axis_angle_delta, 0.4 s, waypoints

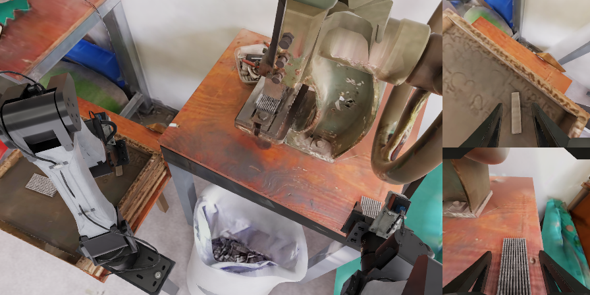R 332 -236 30, 89 7 -44, 8 -100 1, 76. L 231 449 -87, 45 38 -81, 64 -77 -1, 47. Camera -19 -27 726, 43 22 -87, 45 -89 0

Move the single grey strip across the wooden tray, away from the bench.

right rotation: -0.27 -0.58 0.77 0.1; gripper: 7.6
left position: -2.3 -1.6 -4.2; rotation: -0.74 0.58 0.35 8.7; gripper: 4.6
